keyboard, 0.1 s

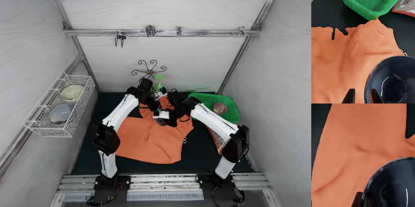R 51 660 406, -54 84 3, -1 -4 100, 7. L 30 629 516, 61 76 25, 45 -7 -89, 21. Camera 877, 1 76 65, 100 -1 0

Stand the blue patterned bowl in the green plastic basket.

R> d1 w1 x7 L> a8 r15 s2 q1
